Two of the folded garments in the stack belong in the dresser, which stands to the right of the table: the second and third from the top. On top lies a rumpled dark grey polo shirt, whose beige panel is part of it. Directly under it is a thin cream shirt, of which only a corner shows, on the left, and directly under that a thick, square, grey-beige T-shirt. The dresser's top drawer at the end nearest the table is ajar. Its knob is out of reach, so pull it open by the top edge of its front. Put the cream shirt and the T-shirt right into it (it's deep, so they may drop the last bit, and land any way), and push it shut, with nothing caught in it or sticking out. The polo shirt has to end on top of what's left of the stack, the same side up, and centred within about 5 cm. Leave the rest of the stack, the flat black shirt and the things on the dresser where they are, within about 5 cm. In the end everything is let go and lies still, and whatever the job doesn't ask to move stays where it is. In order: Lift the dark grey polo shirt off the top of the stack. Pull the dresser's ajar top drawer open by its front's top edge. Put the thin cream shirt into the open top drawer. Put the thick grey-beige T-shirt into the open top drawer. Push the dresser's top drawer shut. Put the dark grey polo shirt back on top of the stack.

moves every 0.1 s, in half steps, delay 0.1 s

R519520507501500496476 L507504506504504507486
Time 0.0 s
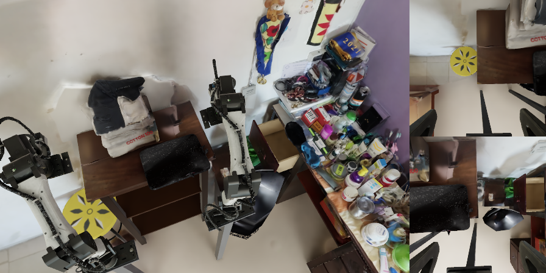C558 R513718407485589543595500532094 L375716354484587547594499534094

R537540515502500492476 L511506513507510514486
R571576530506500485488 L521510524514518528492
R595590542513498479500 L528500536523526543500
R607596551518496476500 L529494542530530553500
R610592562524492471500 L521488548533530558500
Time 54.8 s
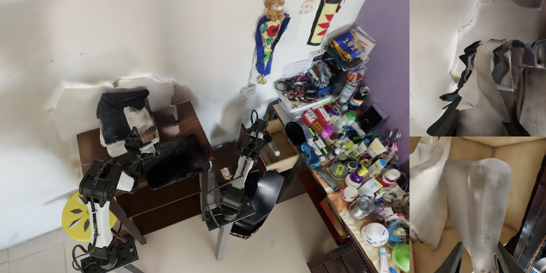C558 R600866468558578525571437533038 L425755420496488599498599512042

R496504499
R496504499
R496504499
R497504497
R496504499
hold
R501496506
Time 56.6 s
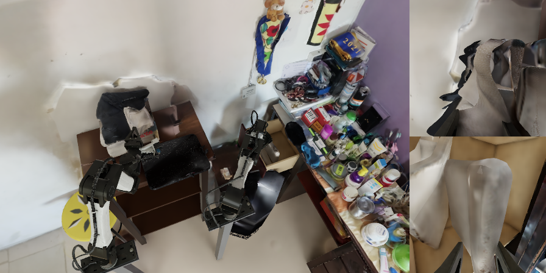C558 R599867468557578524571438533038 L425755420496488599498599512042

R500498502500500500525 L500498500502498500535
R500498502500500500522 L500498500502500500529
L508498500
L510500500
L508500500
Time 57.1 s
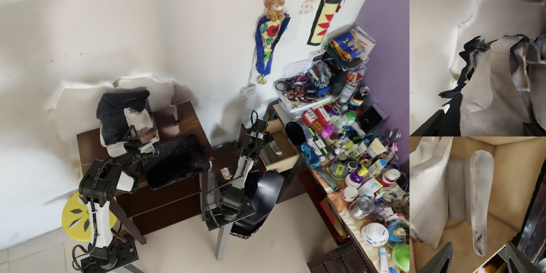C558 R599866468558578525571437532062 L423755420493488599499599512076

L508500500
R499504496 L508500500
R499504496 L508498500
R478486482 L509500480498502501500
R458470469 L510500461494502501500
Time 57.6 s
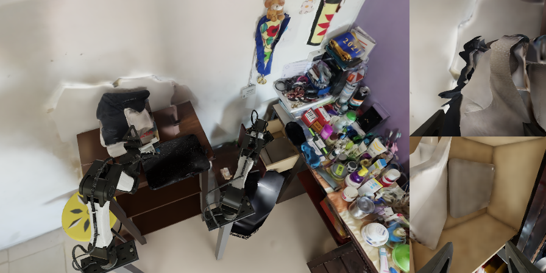C558 R599867467557578524571438532062 L423755420493488599499599512076

R460456472 L509502455492502500500
R461420499511496497500 L509490447492502500500
R455418499514494495500 L509476445494502499500
R462422495511494497500 L508478449494500499500
R467420490513490497500 L501476445490500498500
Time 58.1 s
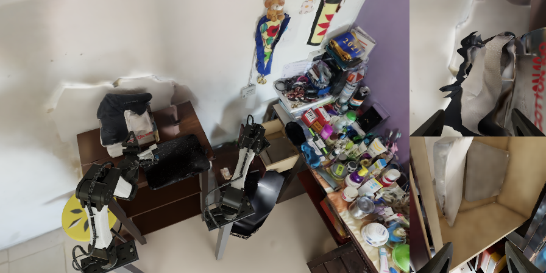C558 R589863454555581519573442537062 L423755411494492599498600508076

R473422483513486499500 L496476441486500499500
R477426478512484501500 L494478439484500498500
R484432500512484501500 L498498456480500499500
R495444521515486499500 L500524465471502501500
R499454531513490497500 L501552469462502505500
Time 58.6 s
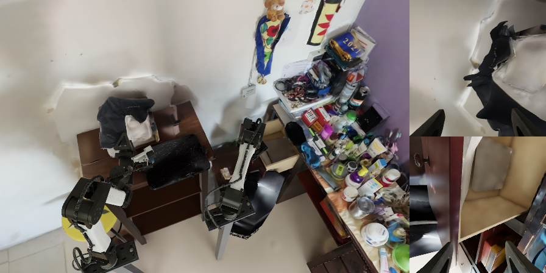C558 R585856446553582522572443539062 L421741402493483598501599517076

R500462527511492498500 L501560469457502506500
R499466520506492499500 L503558472460502505500
R500468518506492499500 L504564476462502505500
R500468518506492499500 L503570478460502505500
R502470519506494499500 L503570480460502505500
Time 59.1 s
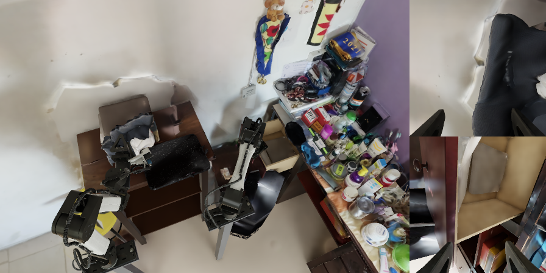C558 R585854448553581525571442539062 L420738397493486599501599514076

R502476517504496499500 L503564480462502505500
R500488508 L503562478464502504500
L504570484464502506500
R498508491 L505574489464502506500
R498508491 L506574491466502506500
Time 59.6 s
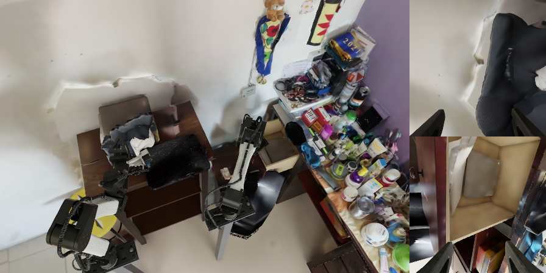C558 R585851450553580528570440539062 L419737395493489599501599512076

R499506496 L506572491466502504500
R499504496 L506568491468502505500
R499506496 L506568491468502505500
R499504496 L506564493470502505500
R499506496 L507560498472502505500
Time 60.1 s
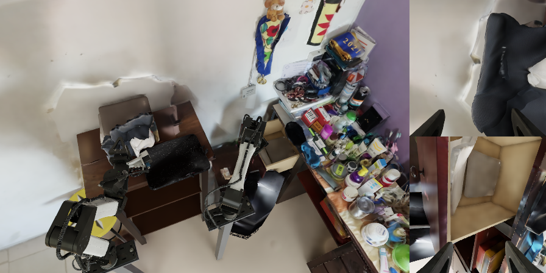C558 R585851450553580528570440539062 L419739394494492599501600508076

R499504496 L506556499474500504500
R499504496 L504548501478500505500
R499504496 L500540500483500504500
R499504496 L498528500487498503500
R499504496 L498520500491498502500
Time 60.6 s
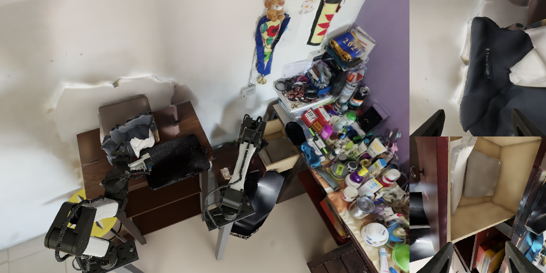C558 R585851450553580528570440539062 L420745394495501600499600499076

R499504496 L498508501
R499504496
R499504496
R499504496 L500496500
R499504498 L500494500
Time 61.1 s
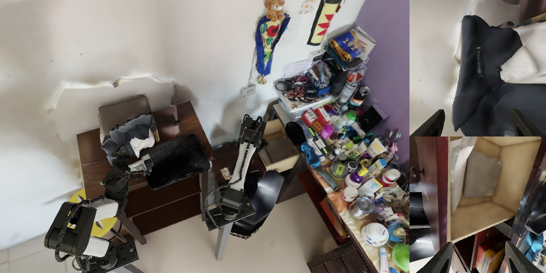C558 R585851450553580528570440539062 L420746394494504600499600496076

R499504498 L500494500
R499504496 L500494500
R501504496 L500496500
R501504496 L500496500
R499504498 L500496500
R499504498 L500496500
R499504498 L500496500
L500496500
R488512472503496495460 L503494486498502500500
R476520449507492489460 L507494471496504499500
R466524430510486486460 L512496458492504500500
R479504468514486483477 L510514467487502501500
R484494490524484479491 L504526468481502503500
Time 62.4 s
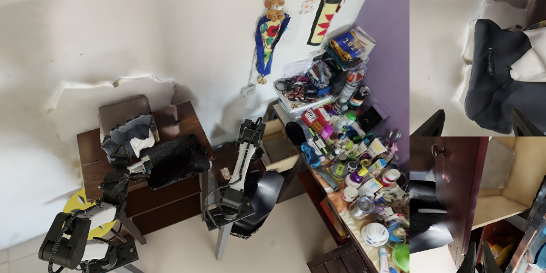C558 R579857435552581526569442544000 L422740388496499600501600501076

R482496489527482476500 L496534464476502504500
R471512460523482475500 L497528454476502504500
R477512468515486479500 L500528467479502503500
R494524484517484480500 L483526467474506504500
R511530505524484477500 L462526462468508506500
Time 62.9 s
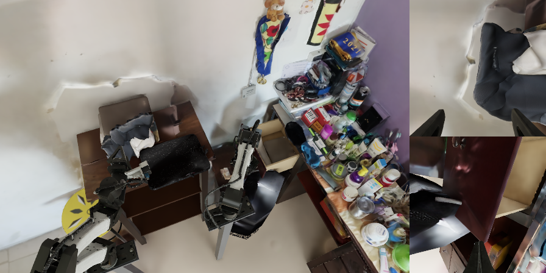C558 R574862426555575536560434545000 L421738381498504600501600496076

R515534506524484479500 L459516459470510505500
R515548499521482480500 L463508458470516505500
R525548506521482480500 L475512461466522506500
R529548517525480481500 L475504461466522504500
R533522527520484484500 L476492453468526505500
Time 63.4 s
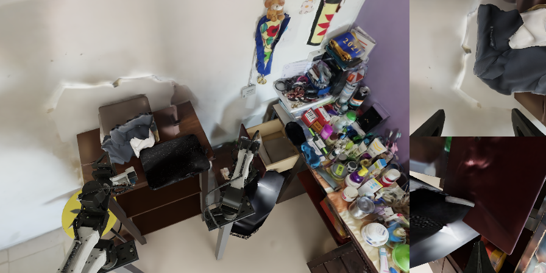C558 R576877422559567546550426545000 L408733372497512599501599488076

R535496533517486490500 L477492449467530502500
R535476542515490491500 L485498453468530503500
R542472547515490491500 L510510467475530500500
R545478544512492495500 L533520483480528499500
R565480547510492494500 L537522493484524498500
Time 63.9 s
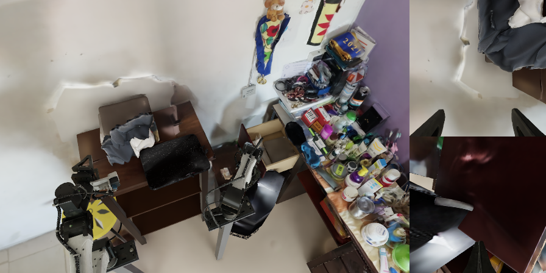C558 R583879425559563550547423543000 L400729365503522598499598478076

R579484546507492496500 L524510496490516500500
R572484542505492497500 L517502496494512501500
R589474549508496492500 L515498498496510501500
R605468552509500490500 L511498498496508501500
R603466552509500488500 L506500501
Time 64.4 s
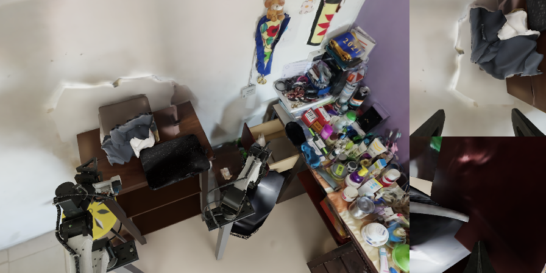C558 R592881429554567551549426546000 L403730364509525596497597475076

R610462554512500486500 L501504502
R615460553512500486500 L500506502
R605460550512498486500
R607460551512498486500
R611460550512498484500
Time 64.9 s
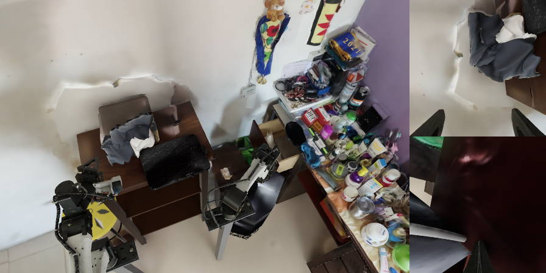C558 R607881435554568550550426546000 L404730364511526596497596474076

R598460545512498484500
R597456540512498484500
R590454535512498486500
R585456533512498486500
R571456528512500484500
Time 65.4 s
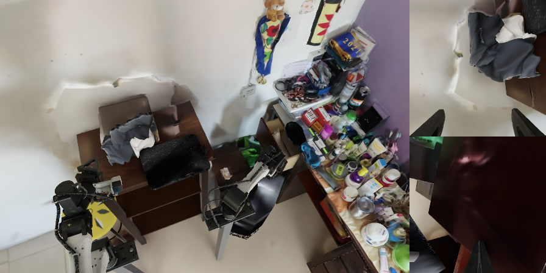C558 R619881439553568551550426546000 L404730364511526596497596474076

R568454525510500484500
R567454522510500484500
R569454523513500482500
R569452523513500482500
R567452522513502482500
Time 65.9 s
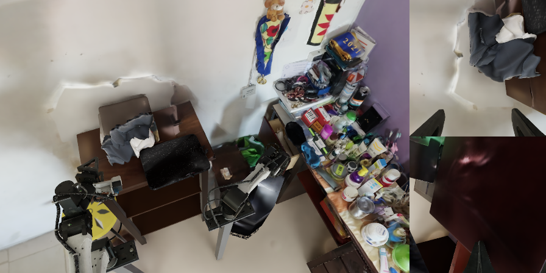C558 R623880441552568551550427546000 L404730364511526596497596474076

R565452520513502482500
R567450521513502481500
R567450521513502481500
R562450517513502481500
R558450516513502481500
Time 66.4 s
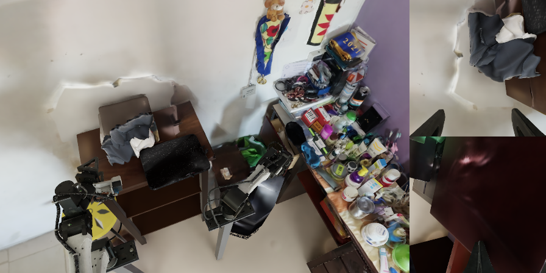C558 R626880442552569551551428547000 L404730364511526596497596474076

R554450515515502481500
R554450515515502481500
R552450515515502481500
R552450515513502481500
R550450514513504481500
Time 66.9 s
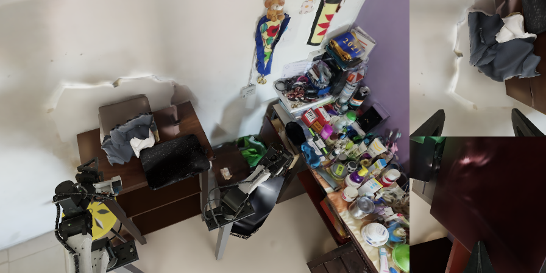C558 R627880442551569552550427547000 L404730364511526596497596474076

R546452513513504482500
R540456514513504482500
R529462515510504486500
R519470515509502488500
R509480515506500493500
